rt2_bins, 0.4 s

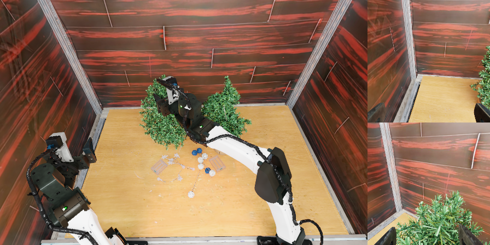R 477 136 366, 84 54 3, 54 -84 0, 69. L 265 421 341, 99 12 -3, 12 -99 -1, 90. Camera -122 47 879, 65 1 -76, -1 -100 -3

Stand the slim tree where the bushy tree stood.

0 127 128 129 128 128 128 0 128 128 128 128 128 128 0
